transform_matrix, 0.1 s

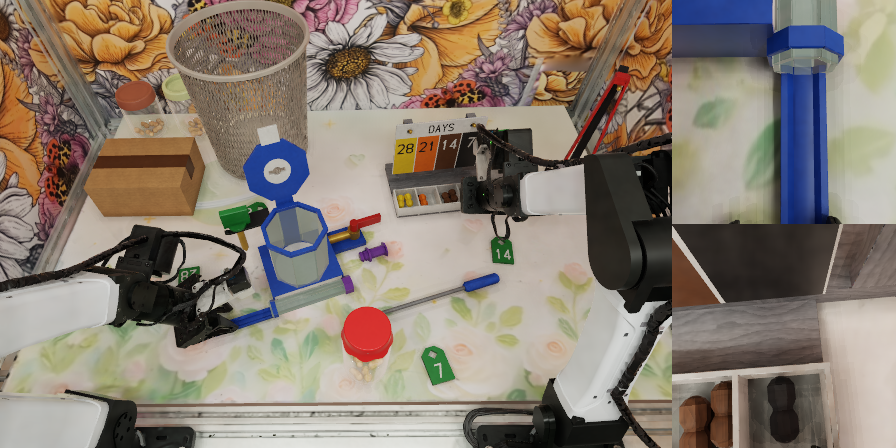R 450 -272 45, 64 7 -76, 5 -100 -6, 26. L 207 186 20, 21 -50 -84, -94 -33 -4, 38. Camera -123 -23 721, 60 3 -80, 0 -100 -3
right matrix: 0.765 0.045 0.642 0.450 -0.004 -0.997 0.075 -0.272 0.644 -0.060 -0.763 0.045; gripper: 0.026
left matrix: 0.260 -0.942 0.211 0.207 -0.800 -0.332 -0.500 0.186 0.541 -0.039 -0.840 0.020; gripper: 0.038

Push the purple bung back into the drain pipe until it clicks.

right matrix: 0.846 -0.218 0.487 0.419 -0.315 -0.940 0.127 -0.233 0.430 -0.261 -0.864 0.061
left matrix: 0.283 -0.943 0.173 0.197 -0.800 -0.332 -0.499 0.186 0.529 0.003 -0.849 0.015; gripper: 0.032
